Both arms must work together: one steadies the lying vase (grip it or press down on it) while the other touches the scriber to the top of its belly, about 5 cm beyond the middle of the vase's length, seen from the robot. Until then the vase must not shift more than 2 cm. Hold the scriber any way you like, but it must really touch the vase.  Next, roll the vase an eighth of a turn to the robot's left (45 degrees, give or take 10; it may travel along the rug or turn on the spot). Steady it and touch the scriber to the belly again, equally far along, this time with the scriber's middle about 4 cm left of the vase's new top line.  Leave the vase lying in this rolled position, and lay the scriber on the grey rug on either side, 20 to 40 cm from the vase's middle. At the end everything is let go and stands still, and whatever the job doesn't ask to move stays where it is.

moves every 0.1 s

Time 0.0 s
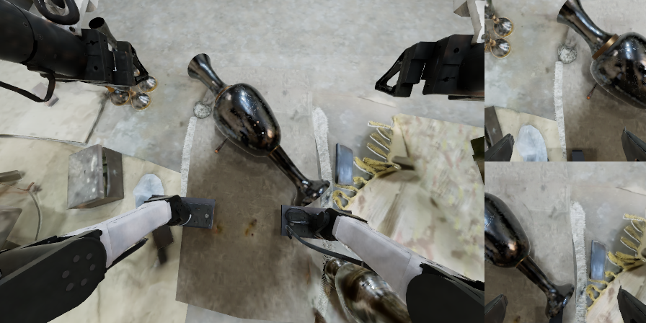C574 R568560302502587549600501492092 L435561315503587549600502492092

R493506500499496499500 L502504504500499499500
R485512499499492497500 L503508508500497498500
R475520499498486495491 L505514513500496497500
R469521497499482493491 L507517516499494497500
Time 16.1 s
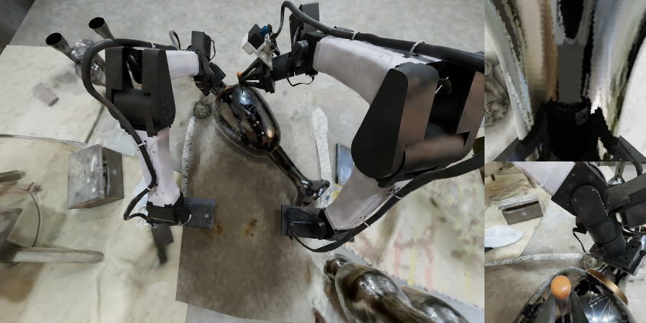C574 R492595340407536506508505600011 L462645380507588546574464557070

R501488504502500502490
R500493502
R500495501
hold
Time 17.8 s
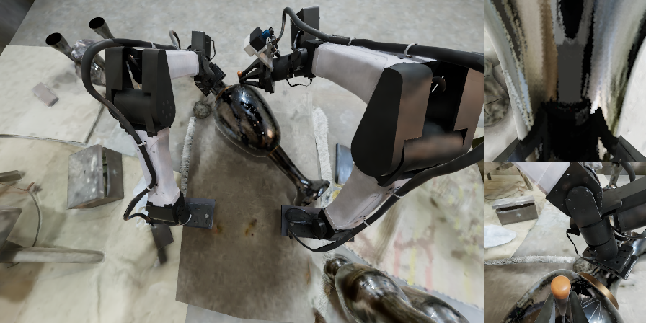C574 R492597342406533508508498600011 L462645380507588546574464557070

R501524496495501498490
R501520495495501498490
R501517496496501498490
R501517496496501498490
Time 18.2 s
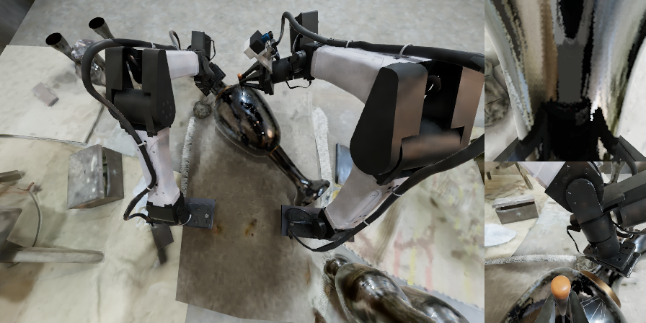C574 R492599342406534508508499600011 L462645380507588546574464557070

R501516496496501498490
R501516496496501498490
R500513497497501498490
R500509499
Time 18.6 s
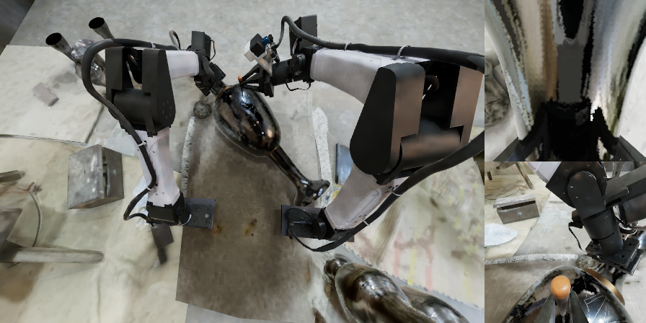C574 R492600341406534507508501600011 L462645380507588546574464557070

R500510499
R500509500
R501509500
R501509500
R501508500
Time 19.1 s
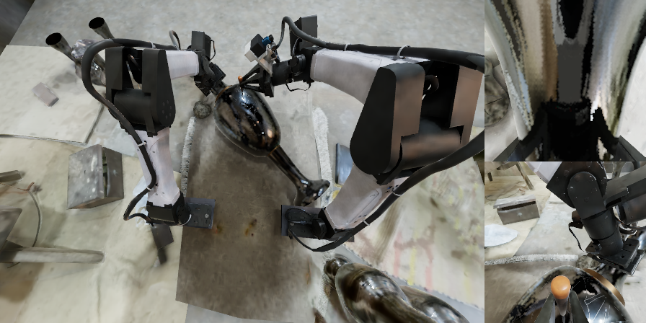C574 R492600341406533507508501600011 L462645380507588546574464557070

R501508500
R501508500
R502507500
R502507500
R501507500
R501507500
R501507500
R501507500
R501507500
R502507501
R501492500
R500478499
R496474498 L497499498502500498490
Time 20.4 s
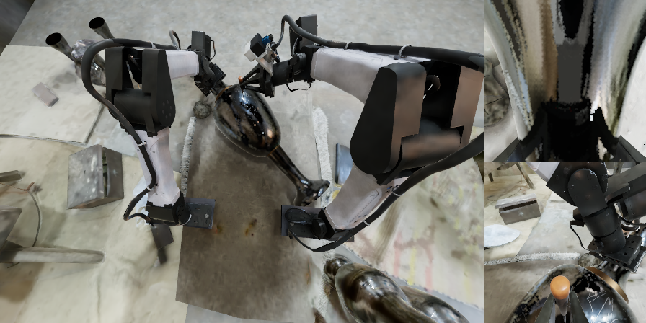C574 R492600340407535507509504600011 L462645380507588546574464557070

R492471497503500500490 L494499496505500495490
R485470492504500500490 L490499490508500490490
R480469487505500501490 L486499486511501485490
R478469484506501501490 L483499483512501481490
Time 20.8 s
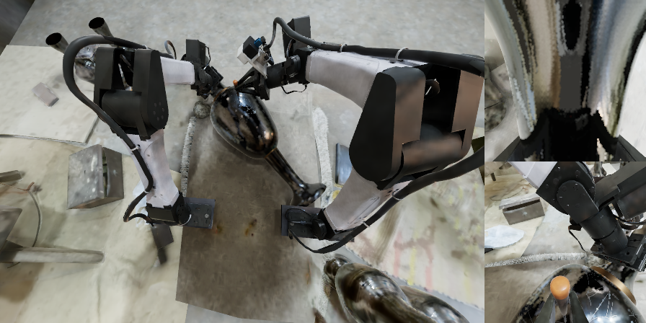C574 R488600337407537505508507599011 L460645379513582556570452553070

R479469485506501502490 L481499481511501480490
R479469485505501502490 L482498480511501480490
R478468484505500503490 L484498481512502480490
R478468483505500503490 L485498481512503480490
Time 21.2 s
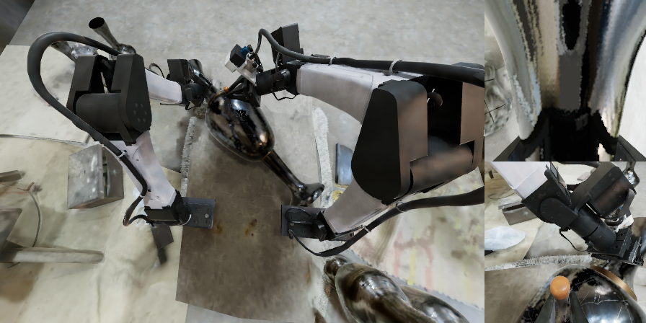C574 R481601331408539506509506599011 L453645374526569568558433546070

R478468483505500503490 L486497481513504480490
R478468483505500504490 L488496482514504481490
R478468484506500504490 L489496482514505481490
R478468484506500504490 L489496482513505481490
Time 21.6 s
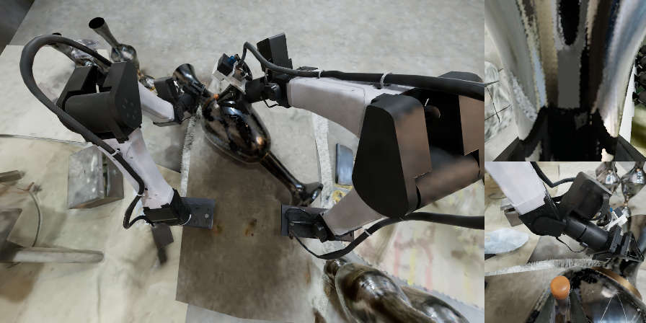C574 R474601326409540506510507599011 L447644369536551578544417534070

R477468483506500504490 L489495481513505481490
R484471489506500505490 L496496486509505486490
R491475495506499505490 L501497490504505491490
R497479499506499505490 L505496494501505494490
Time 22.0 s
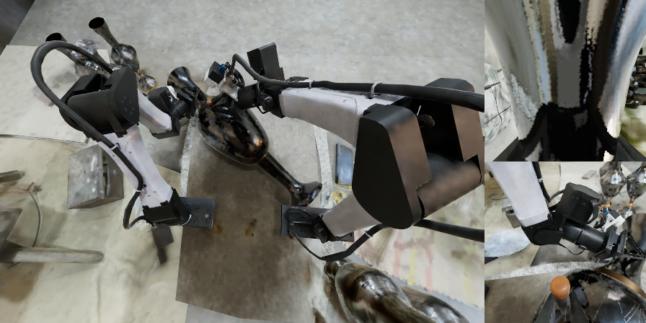C574 R470602322409540507510507599011 L443644367540539583536410526070

R497483499506499505490 L505496495501505495490
R497485499506498504490 L505495495501505495490
R498488500505498503490 L506495495501505496490
R498490500505499503490 L506495495501505496490
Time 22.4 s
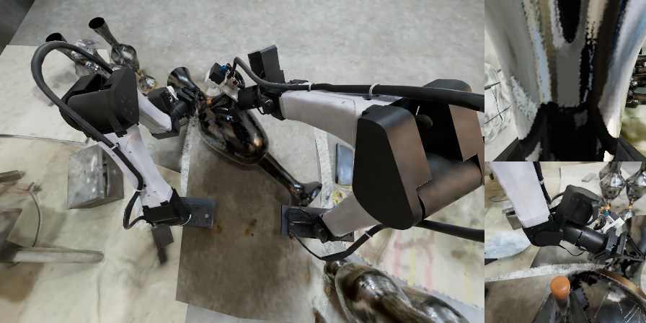C574 R470602322408538507510506599011 L443644367540539583535410525070

R498493500505499503490 L506495495501505496490
R498493501504499502490 L506495496501505496490
R498496502504499501490 L506495496500504496490
R499499503504500501490 L506495497500504497490
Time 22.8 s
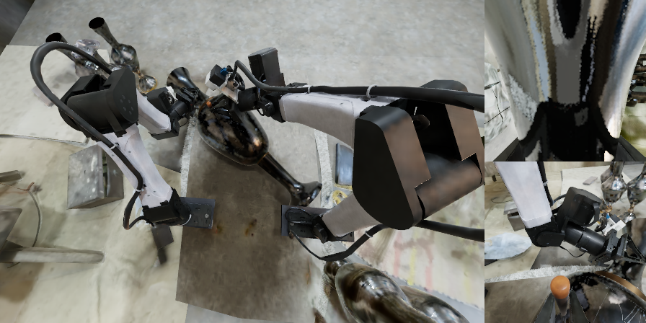C574 R469602321407536507509505599011 L443644366542538582535410525070

R499500503504500501490 L506496497500503497490
R499500504503500500490 L507495498500503497490
R499499504 L506496498500503497490
R499499505 L505496498500502498490
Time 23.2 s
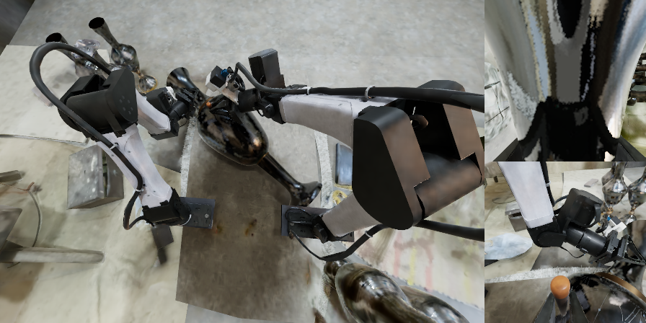C574 R469602321407535506508504600011 L443644366542538582535409524070

R499499505 L505496498
R499499505 L505496498
R499499505 L505496498
R499499505 L504497498
R499499505 L504497498
R499499505 L504497499
R500499505 L504497499
R500499505 L504497499
R499499505 L504497499
R499499505 L504497499
R499499505 L504497499
R500499505 L504497499
R500501505 L504497499
R500504505 L504497499
R500504505 L504497499
R499503504 L504497499
R500504504 L504497499
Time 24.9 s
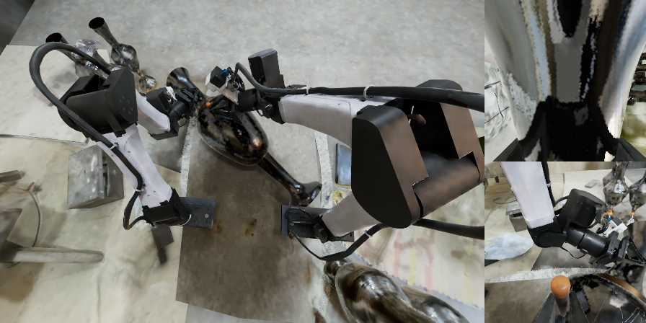C574 R469603321406534505507504600011 L443644366543538582534409524070

R500503504 L504497499
R500503505 L504497499
R500504505 L504497499
R500503505 L504497499
R500503505 L504497499
R501503505 L504497499
R501504505 L504497499
R500503505 L504497499
R500503504 L504497499
R500503504 L504497499
R501503505 L504497499
R501504505 L504497499
R500496503 L502498499
R500491501 L501499500500500500490
R501488501 L500499500
R501484502 L500499500500500500523
R501480502503502500490 L500499500500500500523
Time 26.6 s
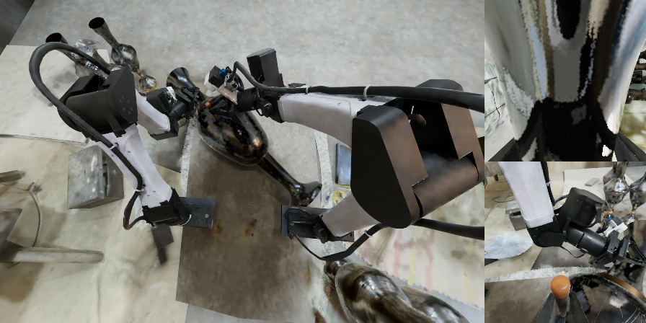C574 R469603321407536506508504600011 L445643365547536581531408523084

R501478502503501501490 L498500501500499502516
R501475501503501501490 L489507504500495508500
R500473500503500502490 L488507505501494508500
R500473499503500503490 L488506505501494508500
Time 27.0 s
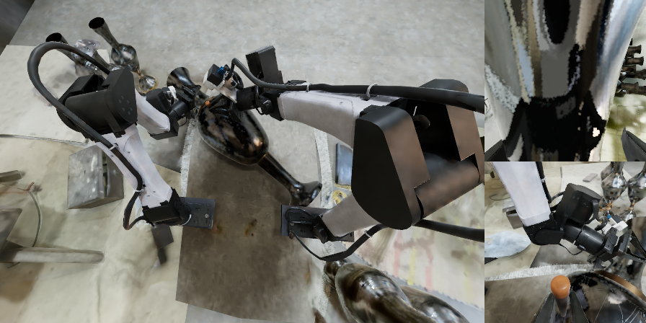C574 R469602322408539507509505599011 L446642365550535579529407522092

R500471498504499503490 L487506505501494508500
R499470498504499504490 L487506505500493507500
R499470498504499504490 L488506505500493506500
R499470497504499504490 L489506504499494504500
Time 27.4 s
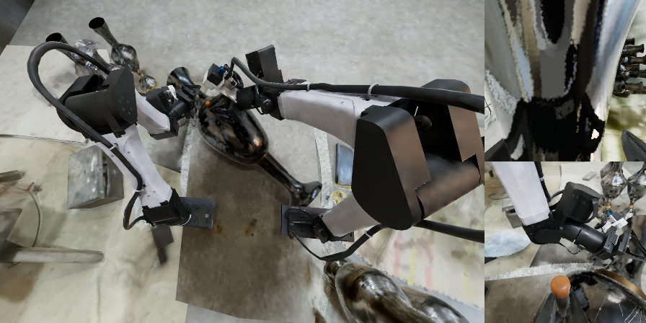C574 R469602322408540507510505599011 L445643365548536580533408521092

R499470498504499505490 L491505503499495503500
R499470498504498505490 L494504502499496501500
R498470497504498505490 L496502502
R498471497504498505490 L498502501
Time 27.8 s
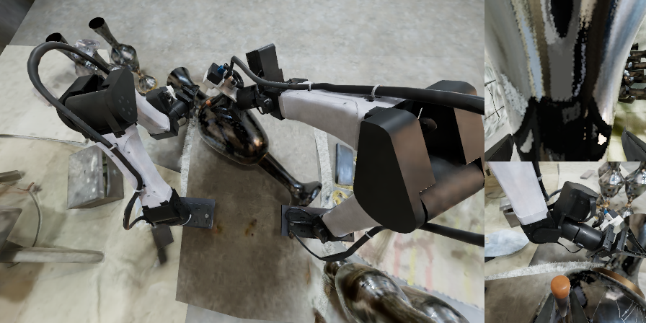C574 R469601322409540509511504599011 L443643366544537582535409523092

R497473497504497505490
R497479497503497505490
R497487497501497504490
R498494496499497503490
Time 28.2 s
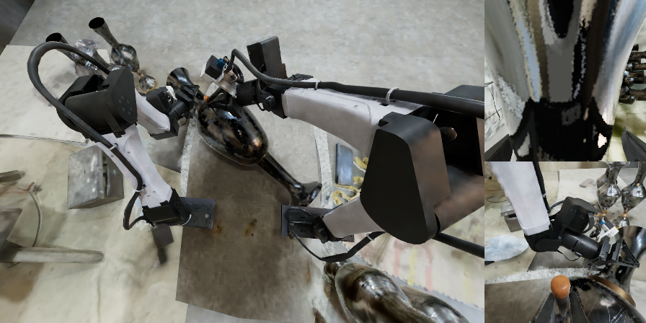C574 R469596322408537509510501599011 L443643366543537582534409523092

R498496498
R499497499
hold
hold
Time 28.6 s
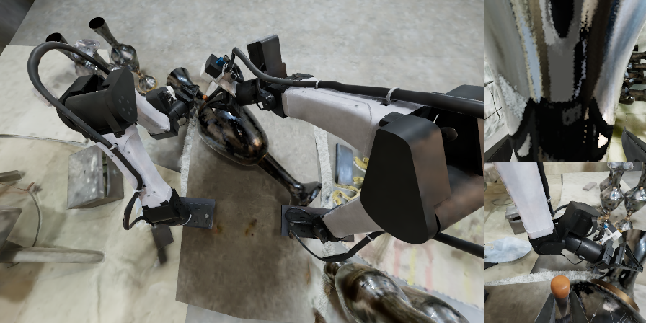C574 R469595321407536507508502600011 L443643366543537582534409524092

hold
R501502501
R501502501
R501502501
R501502501
R500502501
R500502500
R500502500
R500502500
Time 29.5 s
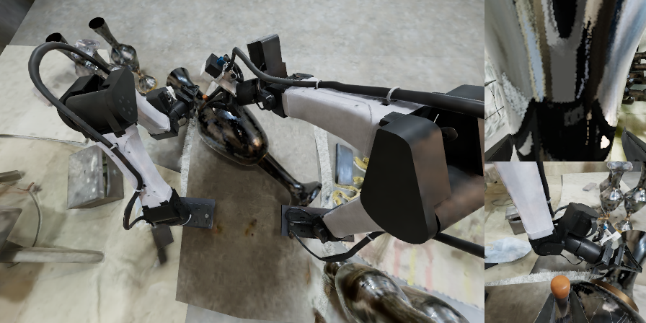C574 R469595321407535507508502600011 L443644366543537582534409524092

R500502500
R500502500
R506496500497503497490 L499499499
R513490501495505494490 L498498497
R524485504493509491490 L497498495
R530477509494512490490 L497497493
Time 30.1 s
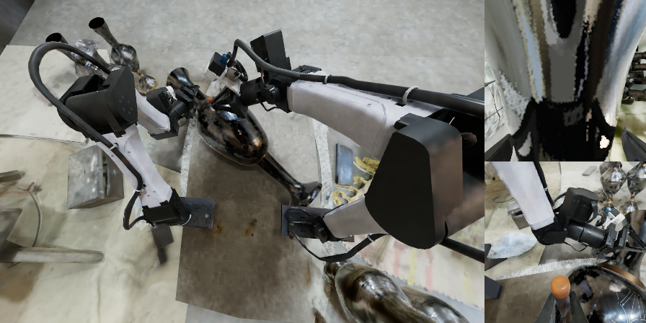C574 R474595320411544507514514598011 L443644366543537582534409524092

R535483512495514488490 L495496491
R536493514494514487490 L494495489
R537506515493514485490 L493493487
R538514517492513484490 L494491487
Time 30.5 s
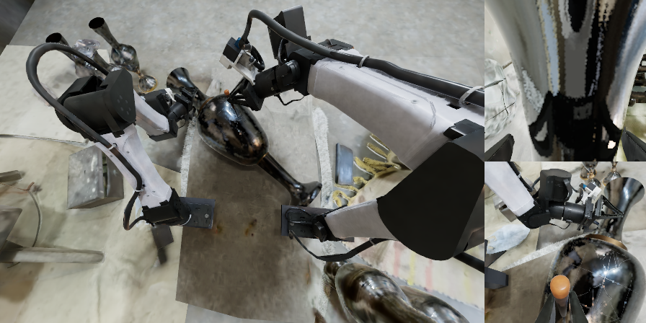C574 R486594323419558513531523592011 L441645364542539582533409526092

R538519517492513484490 L495487488
R537525517492512484490 L495485488502502501500
R526526513494508488490 L497485490502502501500
R526530512493508487490 L496486489
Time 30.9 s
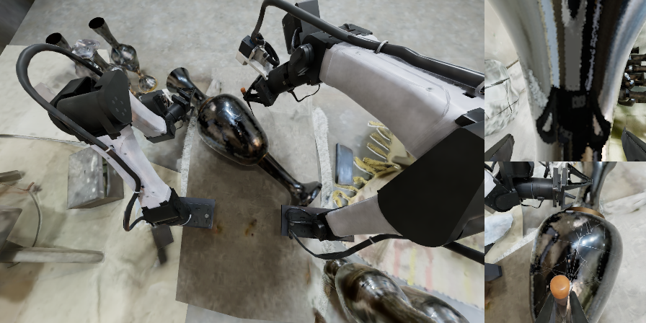C574 R496598327429569517546526585011 L440643363542538582533409525092

R529532510491509486490 L495488487
R526527509492508488490 L496488487
R528530510492508488490 L494487485
R529533509490509487490 L493485483
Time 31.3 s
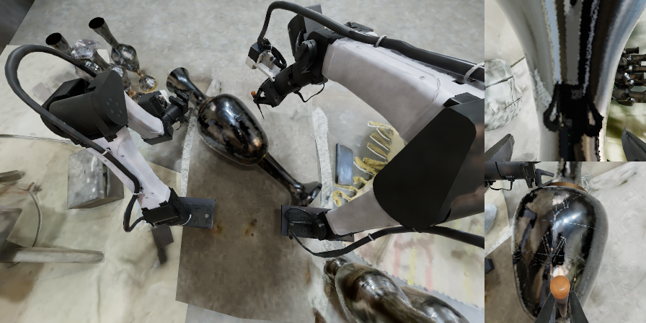C574 R503604329438576516554527579011 L438642361542538582533409525092

R526530508491508488490 L493486484
R528533507490509487490 L489482478502503500500
R530534507490510487490 L485480471501503500500
R528532506491509488490 L485479472502503500500
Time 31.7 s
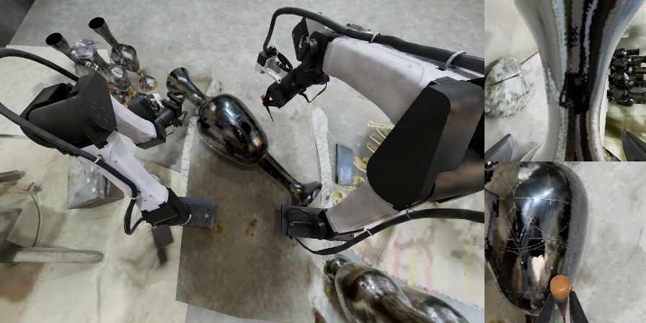C574 R513613332449585514566528570011 L432639355541539582532409527092

R529535505489510487490 L493482482503503501500
R530537504488510486490 L502488489502504501500
R528534505490509487490 L505493490501504500500
R531536504489510487490 L504493491501503500500
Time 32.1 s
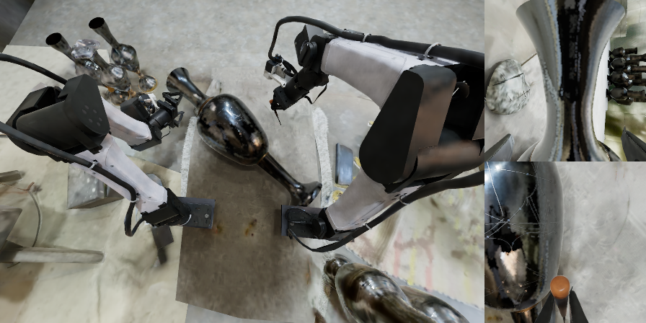C574 R521622334460591510575526561011 L431637353542538582533409525092

R532537503489510487490 L504493492
R529534502489509488490 L503493492
R530536501488510487490 L502494495
R531537502488510486490 L500497497
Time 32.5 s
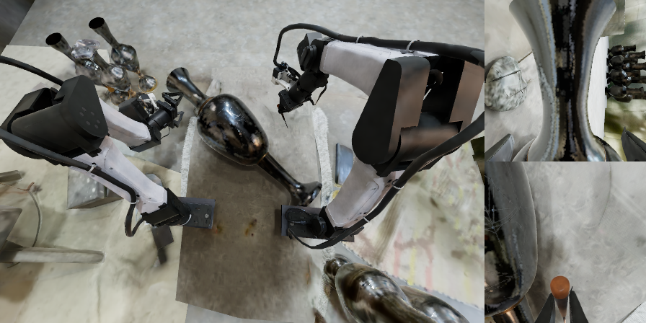C574 R529631336471596504583523550011 L431635351544537582534409523092

R529535501489509487490 L500499498
R532537500489510486490
R533538500488510486490
R530534500489509487490
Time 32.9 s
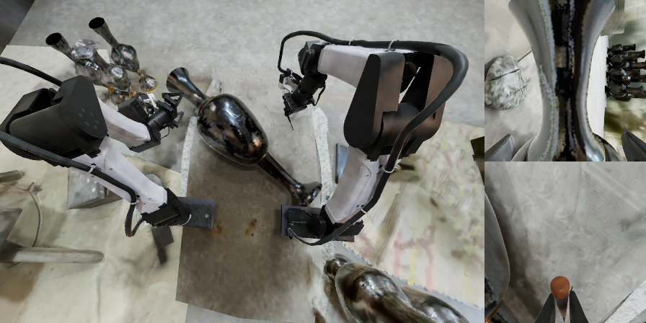C574 R537641338482598497590518540011 L432635351544537582534409523092

R531537498488509486490
R532538498488510486490
R529536498489509487490
R530538496488510486490
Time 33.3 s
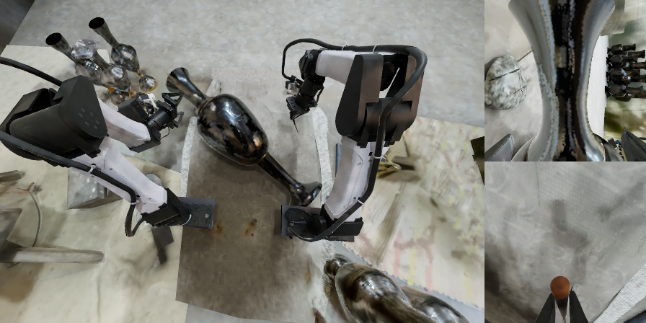C574 R545651339491599489595512529011 L432635351544537582534409523092

R531539496488510485490
R524531496490507488490
R521529493491506489490
R519526494492506490490
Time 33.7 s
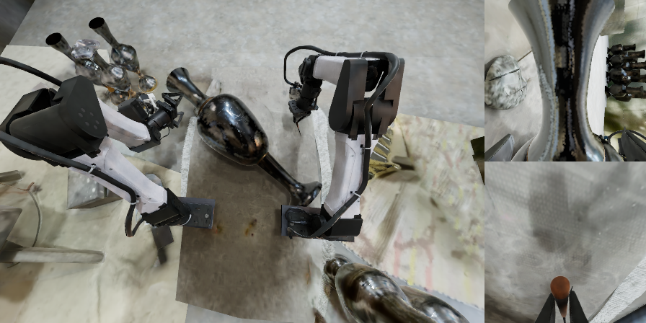C574 R551659340499598482598505520011 L432635351544537582534409523092

R515528495493504492490
R511530492494502494490
R508523490495501495490
R506520490495500496490
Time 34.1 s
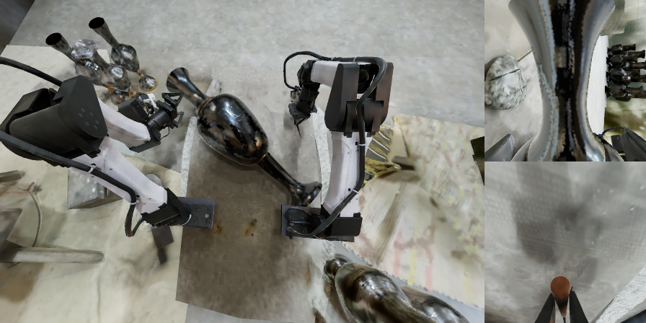C574 R553664340502598479599502517011 L432635351544537582534409523092

R505520491496500497490
R505523491496499497490
R505520490496499497490
R505519489495499497490
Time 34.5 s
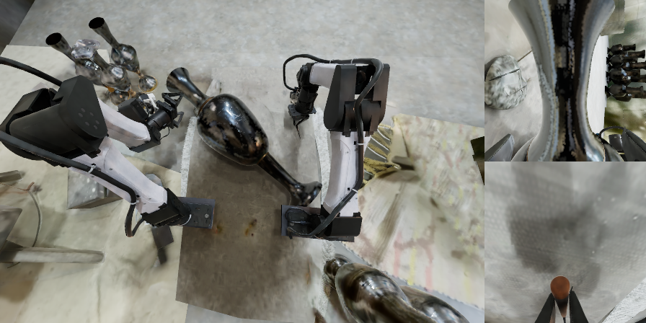C574 R553667341502598480599502517011 L432635351544537582534409523092

R505519488495499497490
R505521488495499497490
R505519488495499497490
R505518488495499497490
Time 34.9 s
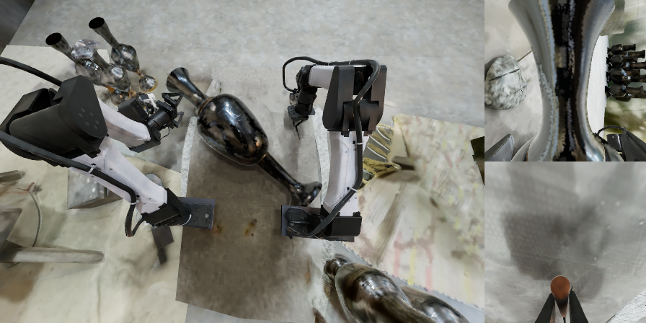C574 R553669341502598480599502517011 L432635351544537582534409523092

R505518488495499497490
R505516489495499497490
R505515488495499497490
R505513489496499497490
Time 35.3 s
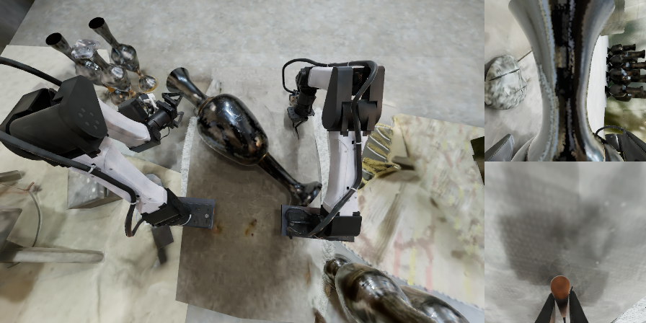C574 R553671340502598480599502517011 L432635351544537582534409523092

R505511490496499497490
R505511489495499497490
R505511488495499497490
R504510490496499497490
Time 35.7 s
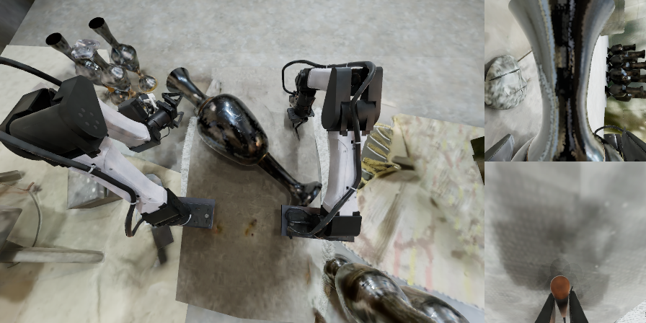C574 R554672340503598479599500517011 L432635351544537582534409523092

R503507493497499498490
R502503495
R500502496
R500501497
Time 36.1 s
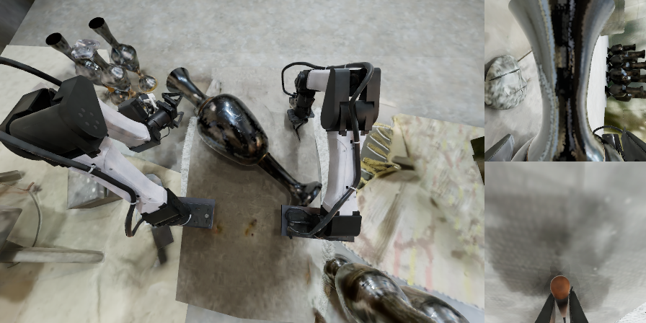C574 R555673339505597478598499517011 L432635351544537582534409523092

R499501497
R499501497
R499501497
R499501498
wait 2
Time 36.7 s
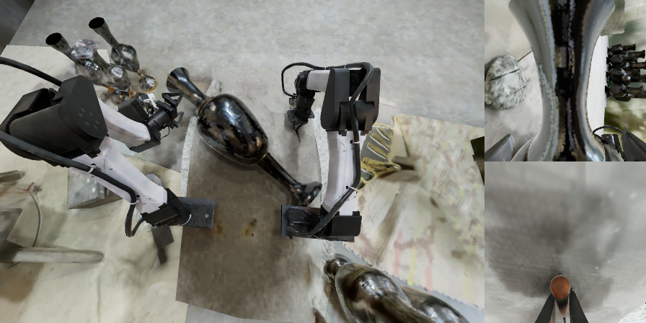C574 R555674338505597477598499518011 L432635351544537582534409523092

hold
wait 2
R502499499500501500518
R504499499500501499518
R503498499500501499531
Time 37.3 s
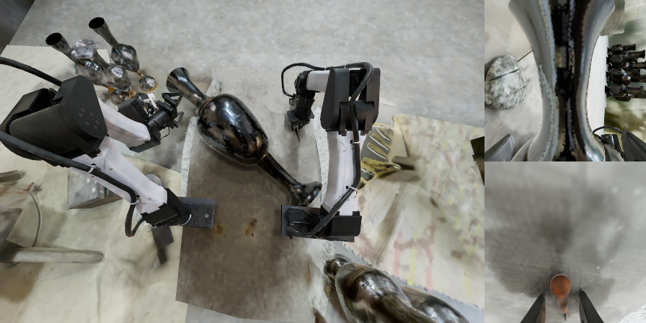C574 R555674338505597476598499518031 L432635351544537582534409523092

R503497500500500499518
R503487502501500499508
R502477503
R502461507
